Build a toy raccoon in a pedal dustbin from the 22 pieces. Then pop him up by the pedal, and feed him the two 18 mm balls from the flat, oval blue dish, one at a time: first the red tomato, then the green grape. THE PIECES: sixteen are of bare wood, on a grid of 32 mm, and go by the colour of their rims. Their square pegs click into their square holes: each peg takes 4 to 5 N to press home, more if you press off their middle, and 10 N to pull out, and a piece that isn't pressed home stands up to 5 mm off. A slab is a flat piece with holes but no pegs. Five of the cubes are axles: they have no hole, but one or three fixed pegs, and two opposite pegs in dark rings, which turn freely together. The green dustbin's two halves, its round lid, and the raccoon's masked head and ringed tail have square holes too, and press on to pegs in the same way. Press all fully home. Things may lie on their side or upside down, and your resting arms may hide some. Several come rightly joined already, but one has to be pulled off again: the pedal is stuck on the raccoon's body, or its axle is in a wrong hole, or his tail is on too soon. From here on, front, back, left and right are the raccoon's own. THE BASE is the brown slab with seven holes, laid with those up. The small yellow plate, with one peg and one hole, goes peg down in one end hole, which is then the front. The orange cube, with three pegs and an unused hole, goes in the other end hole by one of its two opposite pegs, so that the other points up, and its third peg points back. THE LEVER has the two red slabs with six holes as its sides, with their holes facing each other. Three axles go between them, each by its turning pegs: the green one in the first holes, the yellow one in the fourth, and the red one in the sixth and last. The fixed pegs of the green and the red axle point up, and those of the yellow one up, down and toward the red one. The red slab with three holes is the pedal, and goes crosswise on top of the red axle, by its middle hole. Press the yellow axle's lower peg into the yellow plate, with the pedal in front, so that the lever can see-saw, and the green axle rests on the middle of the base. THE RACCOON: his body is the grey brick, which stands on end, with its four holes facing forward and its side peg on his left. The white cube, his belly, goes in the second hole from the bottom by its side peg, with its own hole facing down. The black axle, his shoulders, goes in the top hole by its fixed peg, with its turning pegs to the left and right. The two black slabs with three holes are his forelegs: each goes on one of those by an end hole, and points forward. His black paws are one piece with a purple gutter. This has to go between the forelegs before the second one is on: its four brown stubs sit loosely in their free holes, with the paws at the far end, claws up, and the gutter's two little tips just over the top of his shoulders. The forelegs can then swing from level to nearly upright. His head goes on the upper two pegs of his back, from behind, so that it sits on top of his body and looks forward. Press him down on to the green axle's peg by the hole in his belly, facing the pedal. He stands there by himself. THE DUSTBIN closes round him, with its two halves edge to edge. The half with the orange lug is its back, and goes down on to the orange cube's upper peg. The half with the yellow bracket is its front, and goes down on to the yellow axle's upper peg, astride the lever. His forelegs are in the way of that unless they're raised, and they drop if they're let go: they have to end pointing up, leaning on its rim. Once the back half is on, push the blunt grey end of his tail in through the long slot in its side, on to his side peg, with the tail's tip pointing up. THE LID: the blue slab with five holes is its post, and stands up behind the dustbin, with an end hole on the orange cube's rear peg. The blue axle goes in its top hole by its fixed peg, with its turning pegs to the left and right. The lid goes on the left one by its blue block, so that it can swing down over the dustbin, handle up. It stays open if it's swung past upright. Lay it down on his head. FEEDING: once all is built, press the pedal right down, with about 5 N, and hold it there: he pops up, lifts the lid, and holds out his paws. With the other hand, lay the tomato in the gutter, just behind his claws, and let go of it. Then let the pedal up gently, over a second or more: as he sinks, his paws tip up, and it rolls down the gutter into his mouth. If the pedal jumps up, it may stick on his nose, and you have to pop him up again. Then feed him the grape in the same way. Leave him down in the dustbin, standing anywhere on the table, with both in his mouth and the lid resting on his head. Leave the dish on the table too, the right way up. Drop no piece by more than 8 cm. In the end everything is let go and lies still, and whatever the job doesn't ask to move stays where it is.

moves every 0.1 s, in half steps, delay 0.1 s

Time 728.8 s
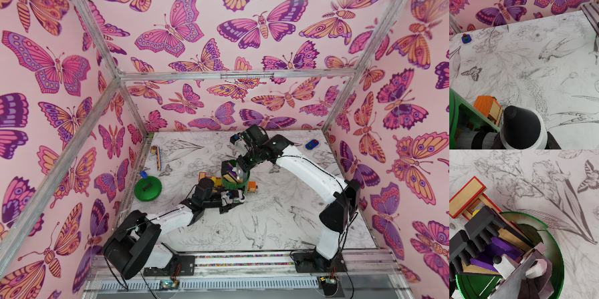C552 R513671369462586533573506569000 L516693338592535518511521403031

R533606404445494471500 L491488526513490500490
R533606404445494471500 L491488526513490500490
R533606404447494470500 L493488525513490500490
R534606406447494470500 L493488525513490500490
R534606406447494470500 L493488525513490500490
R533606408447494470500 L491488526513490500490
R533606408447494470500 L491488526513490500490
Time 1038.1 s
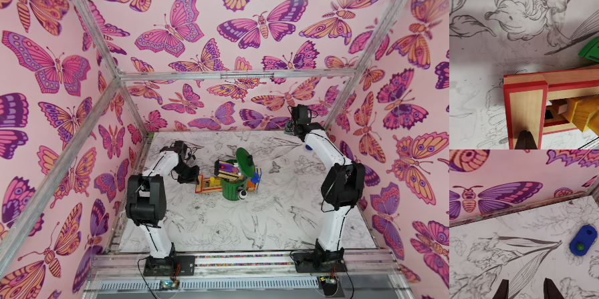C552 R586675427522566572596497474030 L464707366542591497591458501000

R564560510494492506500 L510478499
R563560508494494506500 L510476499
R564560505494494506500 L510476499
R562562504494494506500 L510476499
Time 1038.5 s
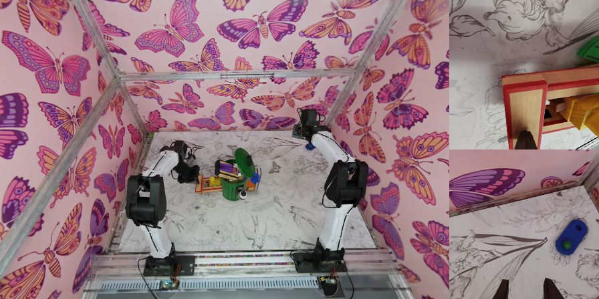C552 R600685427523571567596497472030 L465706366541591497591459501000

R555560502496492507500 L510478499
R556560500496492507500 L512478498
R558562499496494507500 L512480498
R544548501498492507500 L510480499
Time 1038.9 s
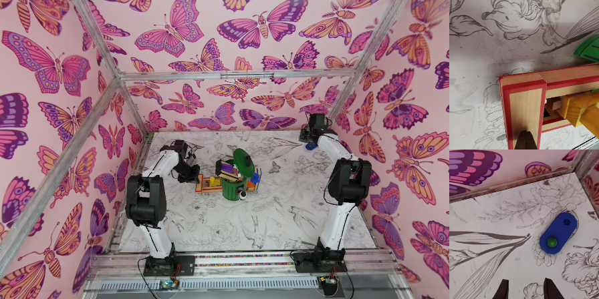C552 R610693426522574563595497470030 L465705366541591497591459501000

R543552504498492507500 L510480497
R542556506498492507500 L510480497
R541560511498492507500 L512478498505500503500
R540562513500494506500 L513476500506500500500
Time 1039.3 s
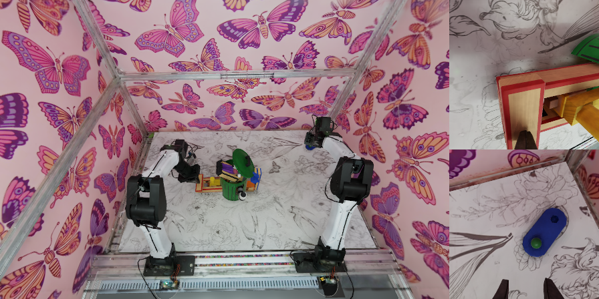C552 R618699426522576561595497469030 L465705366541591497591459501000

R525542513502494506500 L513478500
R514528519506492505500 L511478501
R510518524508492506500 L511478501
R510512524508492506500 L511478501
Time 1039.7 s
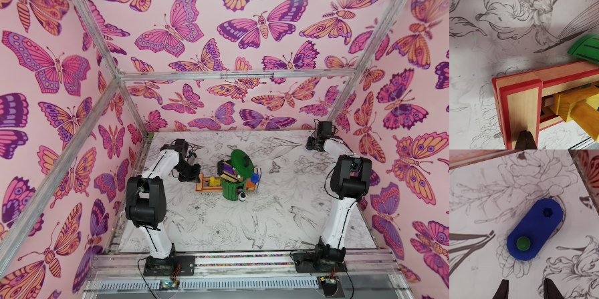C552 R623709426522579557595497468030 L466703366542591498591458500000

R514510525507494504500 L511476501
R513506523509494503500 L509476501
R509500522509494503500 L509478501
R506496519509492503500 L507476502
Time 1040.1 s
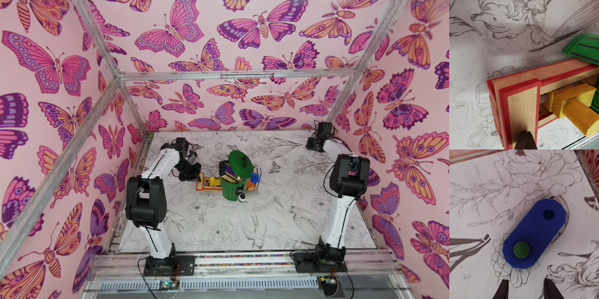C552 R625713427521580557595497469030 L467702366542591497591458500000

R505494517509494503500 L504474501
R505490515509494503500 L504474501505496503500
R505490515509494503500 L502472501505496503500
R504490513507494504500 L502468501505498503500
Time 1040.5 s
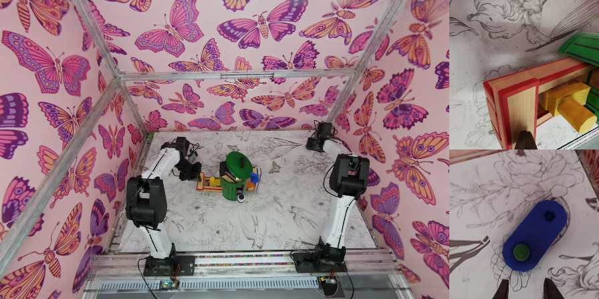C552 R625713427521579557595497469030 L468700366543590497590457500000

R504492513507494504500 L503468503505498503500
R504492513507494504500 L503470503507498502500
R504494511507494504500 L502476501505498503500
R504496511507494504500 L502478499
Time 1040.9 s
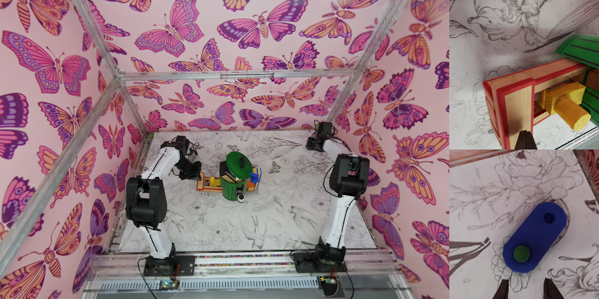C552 R625713428521579557595497469030 L468699367543590498590457500000

R504496511507494504500 L504478499
R504496511507494504500 L502478501505498503500
R504496511507494504500 L502478501505498503500
R504496511507494504500 L502478501505498503500
R503496510505496503500 L502478501507498502500
R500500506 L502478501507498502500
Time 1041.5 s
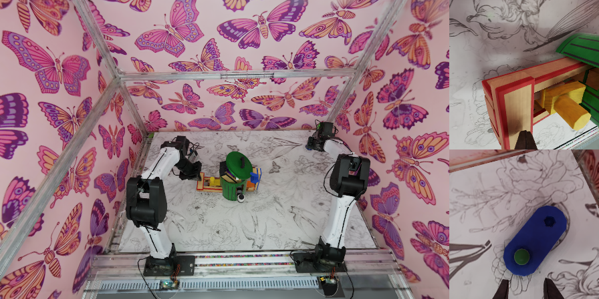C552 R625712429520578559595498470030 L468699367543590497590457500000

R497502503 L502478501507498502500
R497500503 L502478501505498503500
R497498503 L502478499505498503500
R497498503 L500480500
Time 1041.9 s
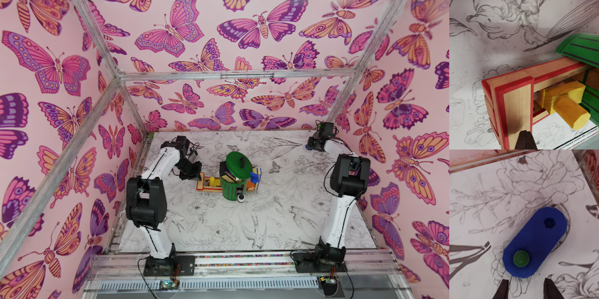C552 R626713429519578560596499471030 L468699367542590497591458500000

R497498503 L501480502505498503500
R499498502 L501480502505498503500
L501480502505498503500
L501480502507498502500
R499496502 L501480504506498500500
L501482504
L501488502
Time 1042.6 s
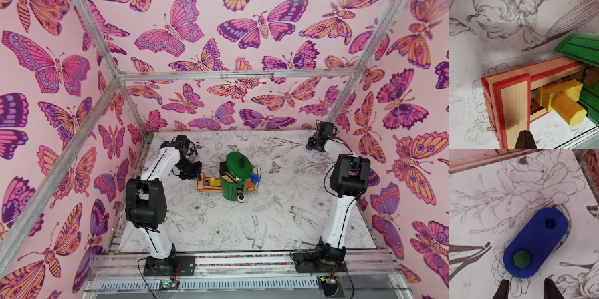C552 R626713429519578560596500471030 L468698366542591498591458500000

L501490502
L501490502
L501490502
L501490502
L501490502
L501492502
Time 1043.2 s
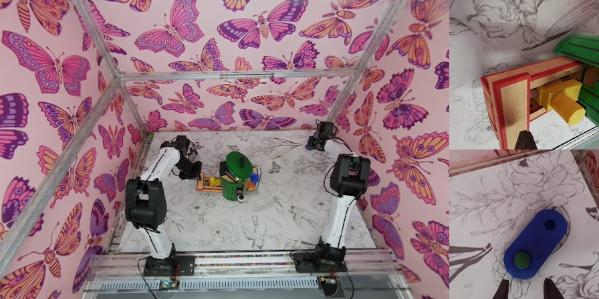C552 R626712429519578560596500471030 L468697366542591499591458500000

L501494502
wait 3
R499510502
R500518508
R498524513500498500500
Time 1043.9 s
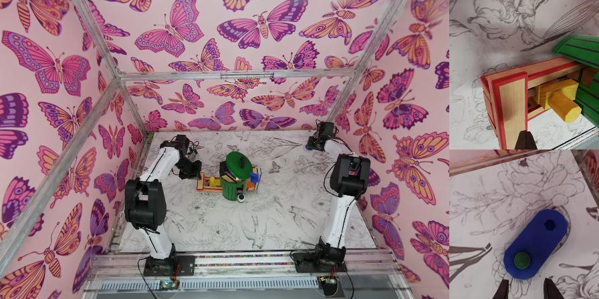C552 R626713430519578560596500471030 L468696367542591500591458500000

R495526516
R495522518
R500516519
R499506517
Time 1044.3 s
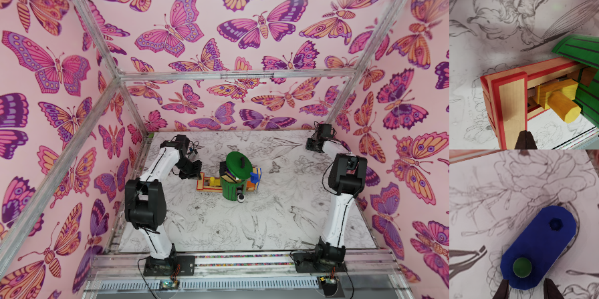C552 R626718431518579559596499471030 L468696367542591500591458500000

R498504515
R498504515
R501506516
R500506513
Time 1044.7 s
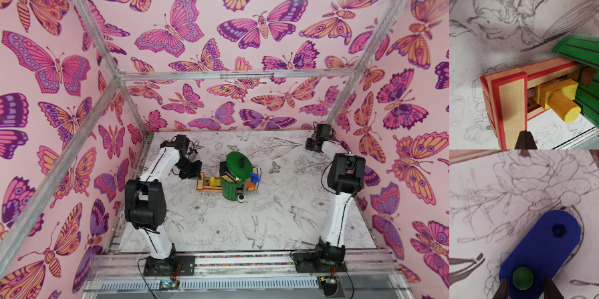C552 R626719433518578559596499471030 L468696367542591500591458500000

R499508511
R500508513
R499504511
R498504507
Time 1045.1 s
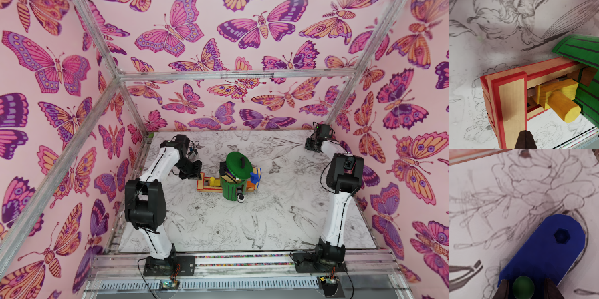C552 R627721434518578560596500471031 L468696367542591500591458500000

R497504503
R496504501
R498504501
R498504501
R496504501
R496504501
R496504501
R496504501
R498504501
R498504501
R496504501
R498504501
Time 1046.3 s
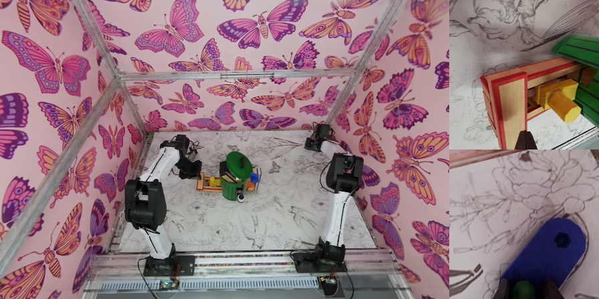C552 R627721435518578560596500471031 L468696367542591500591458500000

R498504499
R498504499
R498504499
R498504499
R498504499
R498504499
R498504499
R498504499
R498504499
R498504499
R498504499
R498504499
R497506497498498501495
R494506495498498501495
R494506495498498501495
R494506495498500501495
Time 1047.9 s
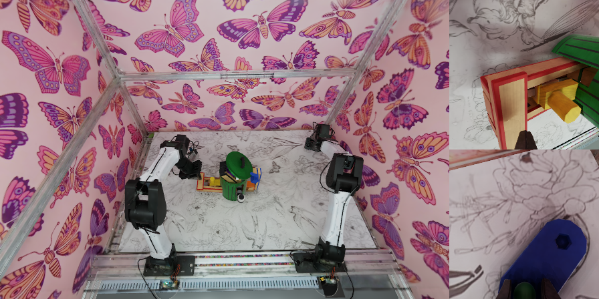C552 R627721435518577561596500471026 L468696367542591500591458500000

R496506495498500501495
R496506495498500501495
R496506495498500501495
R496506495498500501495
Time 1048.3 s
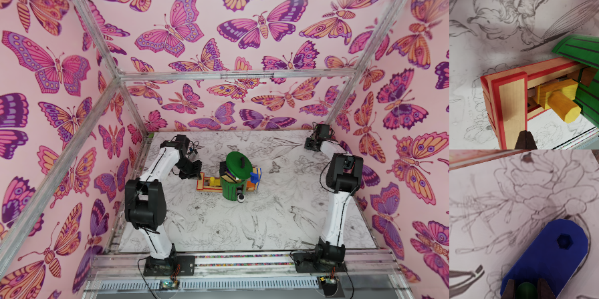C552 R626721435518577561596500472020 L468696367542591500591458500000

R496506495498500501495
R498506494498500501495
R498506494498500501495
R498506494498500501495
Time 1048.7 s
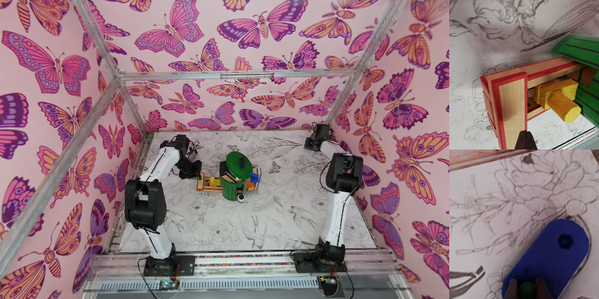C552 R626721436518577561596500472017 L468696367542591500591458500000

R498506492496500501508
R498506492
R498506492
R498506492
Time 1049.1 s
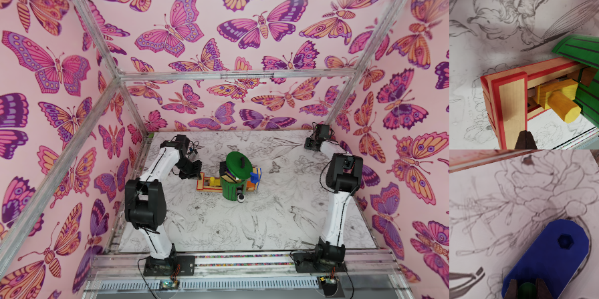C552 R626721436518577562596500472017 L468696367542591500591458500000

R498506492
R498506492
R498506492
R498506492
R498506492
R498506492
R498506492
R498506492
R498504492
R498506492
R498506492
R498506492
R498506492
R498506492
R498506492
R498506492
R498506492
R498504494
R499502496
R499502496
R499502496
R498500494 L496506501
R498496494 L492512502500498500500
R498492492 L492518502
R497484490 L492522502
R496474489 L491528499
R497464490 L491530499
R497448490 L488534495497498503500
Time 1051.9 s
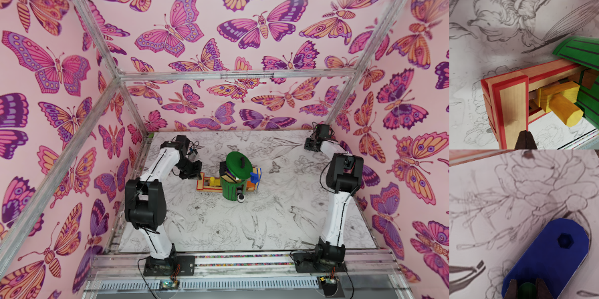C552 R626721434518579559596500472017 L468698367542591500591458499000

R498434492506500498500 L484536495495498506500
R499416496510500497500 L482534495494498506500
R501400502516500497500 L482532497495498504500
R504384511522500495500 L482534497
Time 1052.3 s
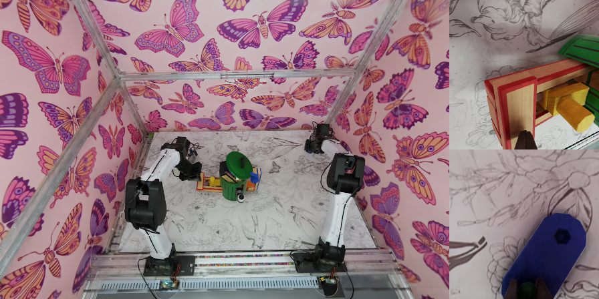C552 R624721429516583553596499472017 L468700366541591500591459500000

R506374519525502494500 L482538495494498502500
R507376523525502494500 L484542495494500502500
R508382527527502494500 L483544493494500502500
R510394533527502494500 L481548493494502502500
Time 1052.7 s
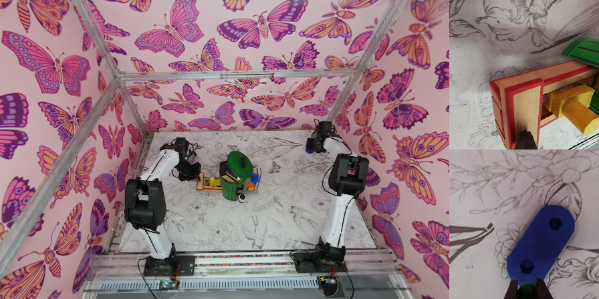C552 R623715425515585550596499473017 L467701367541591501591459501000

R514398538531502493500 L481552493494502502500
R513400544531502493500 L483554493492502502500
R514400546533502492500 L485558492492502502500
R514400546533502492500 L487560491492502502500
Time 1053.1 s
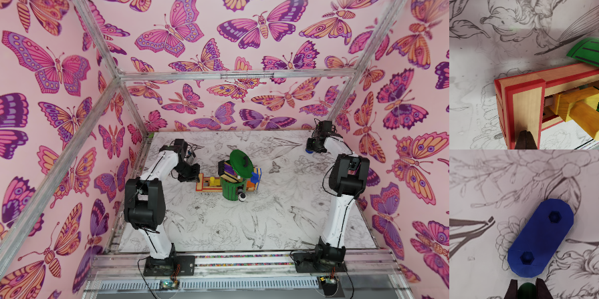C552 R623714424515586548596499473017 L466703367541591501591459501000

R515402548535502491500 L486562490492502502500
R517402547534502494500 L489558491490502503500
R517402547536502493500 L491556490490504503500
R517402547535502491500 L493558490490504501500
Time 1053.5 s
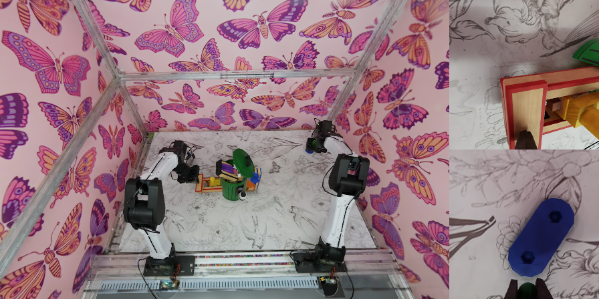C552 R622714424515586548596499473017 L465705367541591502591459501000

R517402547535502491500 L495560489490504501500
R517402547535502491500 L494560487490502501500
R517402547535502491500 L496554489490502501500
R517402547536502493500 L496548489490502501500
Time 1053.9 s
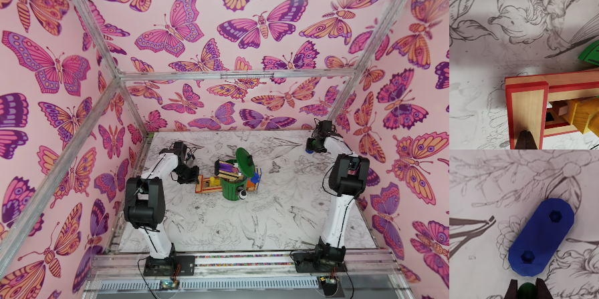C552 R622714424515587548596499473017 L464707367541591501591459501000

R517408547534502494500 L496544489490502501500
R513430542527502494500 L496544489490502501500
R513454536522502495500 L496544489490502501500
R511468530518502497500 L496544489490502501500
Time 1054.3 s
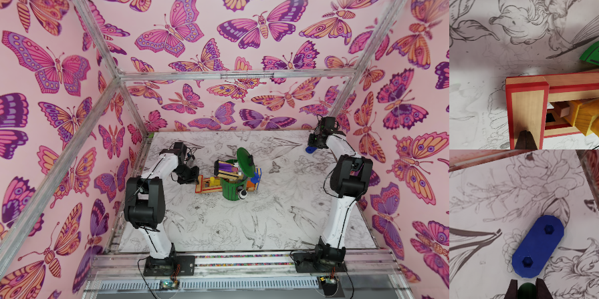C552 R623706426516582554596499473017 L464708367541591502591459501000

R511470530518502497500 L496544489490502501500
R511470528518502497500 L496536489492502500500
R511470528518502497500 L498520488494502500500
R511470530518502497500 L496516489494502500500
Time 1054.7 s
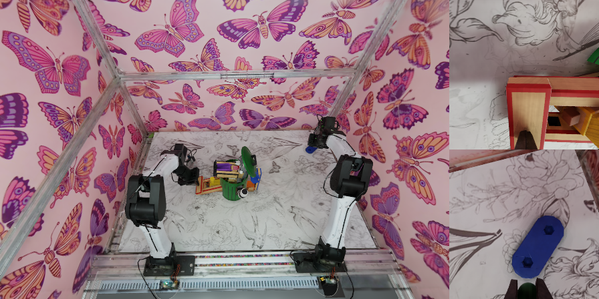C552 R623706426516582554596499473017 L464711367541591500591459501000

R511470528518502497500 L496516489494502502500
R511470528518502497500 L496516489494502502500
R511470528518502497500 L498516488494502502500
R511470528518502497500 L496516489494502502500
R511470528518502497500 L496516489494502502500
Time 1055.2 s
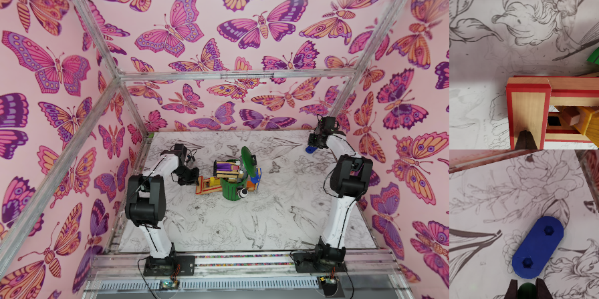C552 R623705426516582555596499473017 L464711367541591500591459501000

R510472524516502497500 L496516489494502502500
R508478519512502498500 L496516489494502502500
R506482513508502500500 L498516488494502502500
R507486508 L498516488494502502500
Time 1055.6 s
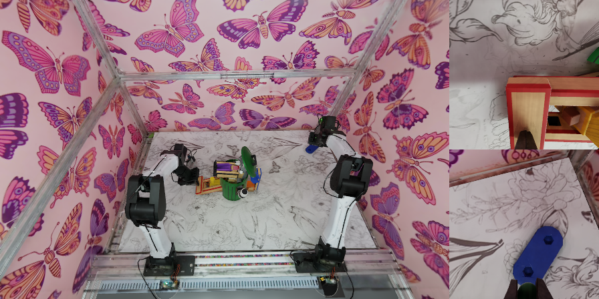C552 R623703429517579559596500473017 L464711367541591500591459501000

R506486506 L496516489494502502500
R506486506 L496516489494502502500
R506488506 L496516489494500502500
R506488506 L496516489494500502500
R506488506 L496516489494500502500
R506488506 L496516489494500502500
R506488506 L496516489494500502500
R506488506 L496516489494502502500
R484470515509498495500 L497514490494502502500
R462452526512494490500 L498512492
R463452524512494490500 L498512492
R450440528514492490500 L498510492
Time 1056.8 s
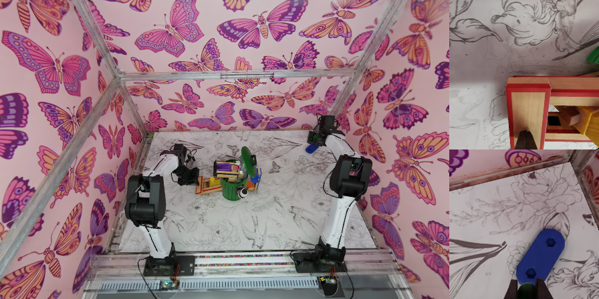C552 R621702430517578560597499474017 L464711367542591500591458501000

R447436526515492487500 L498510494496500501500
R446432527516492485500 L496508495
R439430525516492485500 L496508495
R436426524516492485500 L498508494
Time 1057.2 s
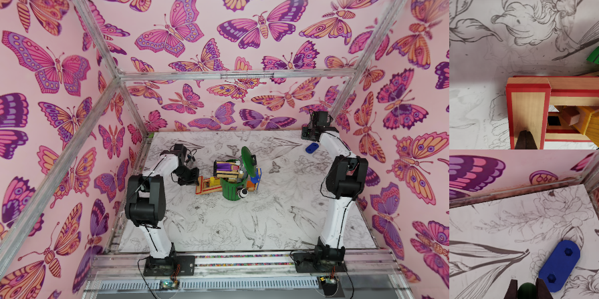C552 R611694434517574566598496479017 L464711367542591500591458501000

R436424524518492484500 L498508494
R461442516512496486500 L498508494
R462444512513496488500 L496508495
R457442511513496488500 L496508495
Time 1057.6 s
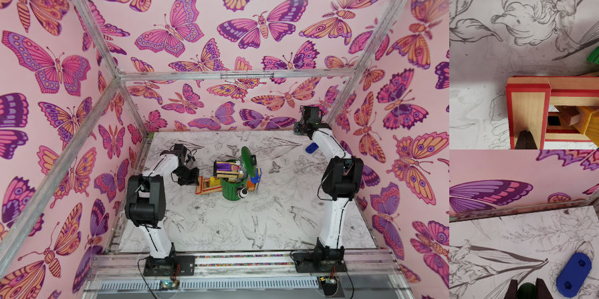C552 R600685437517568571598493484017 L464711367542591500591458501000

R445434511514494485500 L498508494
R455442510513496488500 L498508494
R451438504515494489500 L498508494
R454438501515496489500 L496508495
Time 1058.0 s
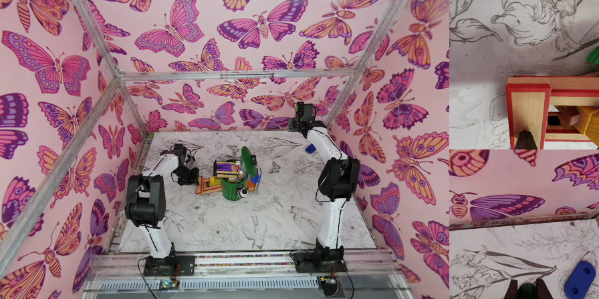C552 R592678438517563575599489487017 L464711367542591500591458501000

R449432503517496488500 L498508494
R457446505514498490500 L498508494
R451442504515496489500 L498508494
R452438500516496491500 L496508495
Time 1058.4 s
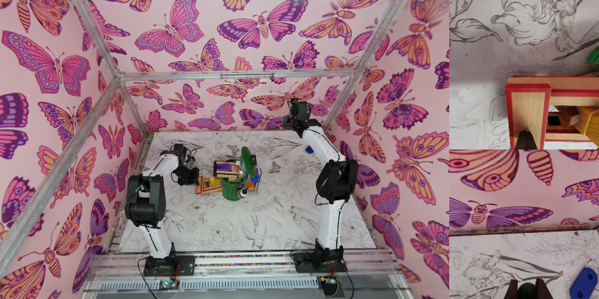C552 R584672438516559579599487490017 L464711367542591500591458501000

R445430498518496490500 L496508495
R458436498516498491500 L496508495
R455432497519498492500 L498508494
R456430493519498492500 L498508494
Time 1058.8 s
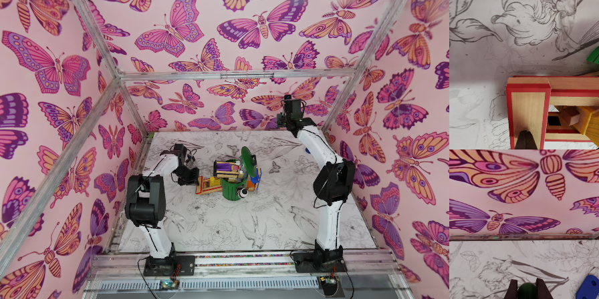C552 R574664437515554583598484493017 L464711367542591500591458501000

R447426491519498492500 L498508494
R458438494517498493500 L498508494
R455434491517498495500 L498508494
R458436486517498493500 L496508495
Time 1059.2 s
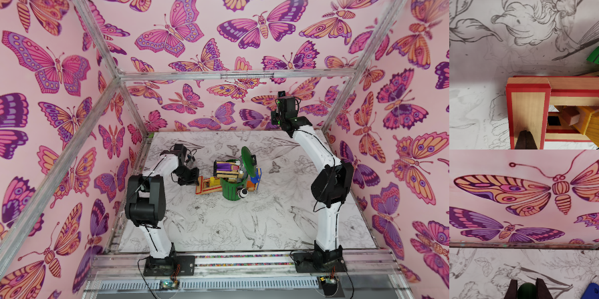C552 R565656436513548587598482495017 L464711367542591500591458501000

R449428482519498494500 L496508495
R458440486515500495500 L498508494
R457434484518500497500 L498508494
R459432481518500497500 L498508494
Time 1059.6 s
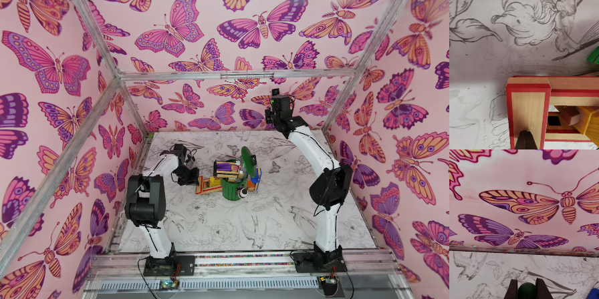C552 R557649433511542590598480497017 L464711367542591500591458501000

R453428475520500496500 L496508495
R463438480516500497500 L496508495
R459436477516498497500 L498508494
R461434474516500497500 L498508494
